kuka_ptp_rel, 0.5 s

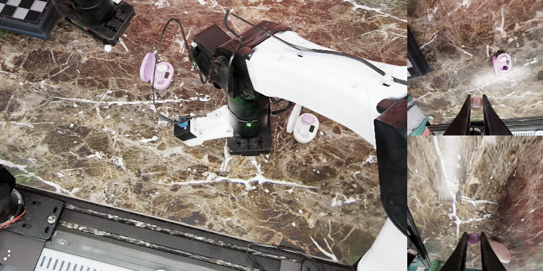R joints 50 103 71 -64 3 -53, 191 -81 56, -3 -11 -99, 97 23 -6, 19. L joints -22 94 77 -65 -7 -6, 304 195 131, 17 5 -98, -29 -95 -10, 19. Camera -94 -70 700, 40 10 -91, 23 -97 0

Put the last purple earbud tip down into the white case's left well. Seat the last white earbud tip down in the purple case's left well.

R: PTP_REL {A1 -7.12, A2 -6.76, A3 -4.17, A4 2.79, A5 -7.24, A6 11.51}
R: GRIP(14.9)
L: PTP_REL {A1 -14.77, A2 -9.14, A3 -17.25, A4 22.42, A5 -14.94, A6 -10.51}
L: GRIP(15.5)
